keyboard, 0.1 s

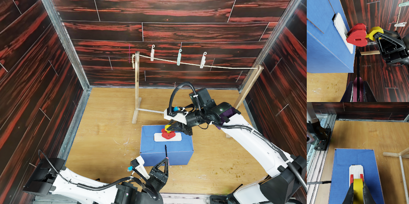R 68 610 349, -79 61 2, 2 -1 100, 13. L 47 656 216, 48 13 87, 19 -98 4, 17. Camera 893, 0 78 63, 100 0 0

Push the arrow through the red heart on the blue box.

R> d1 f1 e4 x13 L> d2 f4 w3 l3 x14
